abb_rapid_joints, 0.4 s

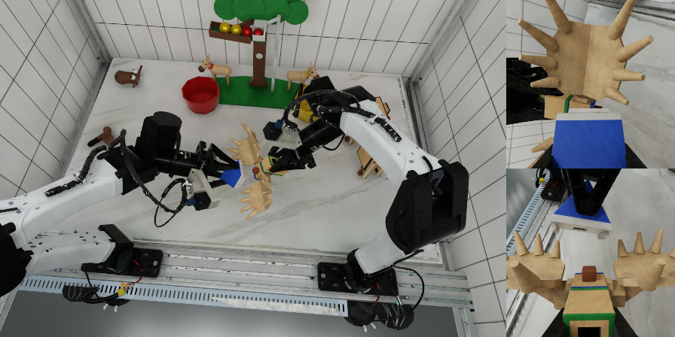R joints 25 91 77 -70 -49 -78, 218 -66 209, -25 72 -64, 96 28 -6, 31. L joints -35 62 39 -12 43 100, 185 33 209, 9 -90 -43, -32 38 -87, 47. Camera -147 -41 847, 48 3 -88, 7 -100 1
T_ROB_R: MoveAbsJ [24.7,90.8,77.1,-69.8,-49.0,-77.8], vmax, fine, tool0;
T_ROB_R: g_MoveTo 31.2;
T_ROB_L: MoveAbsJ [-35.1,61.7,38.7,-11.9,42.5,100.3], vmax, fine, tool0;
T_ROB_L: g_MoveTo 47.2;

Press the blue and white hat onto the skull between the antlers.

T_ROB_R: MoveAbsJ [24.9,92.1,76.5,-73.7,-52.8,-78.4], vmax, fine, tool0;
T_ROB_R: g_MoveTo 0.0;
T_ROB_L: MoveAbsJ [-35.6,59.7,37.4,-9.4,43.9,100.0], vmax, fine, tool0;
T_ROB_L: g_MoveTo 1.1;
